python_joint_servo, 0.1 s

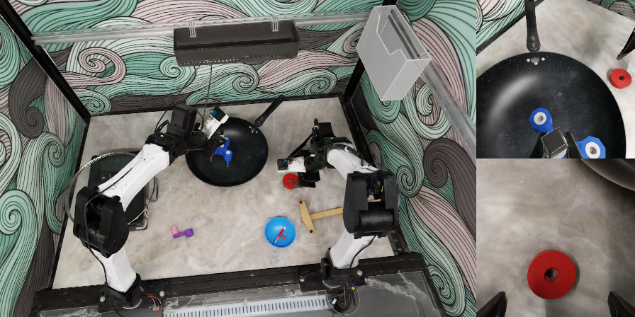R joints -2 100 64 -45 -24 -90, 340 -251 72, 17 40 -90, 98 -4 17, 84. L joints -29 108 90 -25 22 15, 421 -3 204, 40 -66 -64, -83 -56 6, 14. Camera -116 -31 968, 52 -2 -86, -9 -100 -3
right.servo_j([-0.033, 1.747, 1.122, -0.781, -0.417, -1.572])
right.gripper.move(0.084)
left.servo_j([-0.514, 1.879, 1.565, -0.442, 0.391, 0.267])
left.gripper.move(0.014)

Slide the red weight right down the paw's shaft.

right.servo_j([-0.084, 1.818, 1.157, -0.859, -0.493, -1.561])
right.gripper.move(0.085)
left.servo_j([-0.493, 1.921, 1.488, -0.191, 0.447, 0.304])
left.gripper.move(0.000)
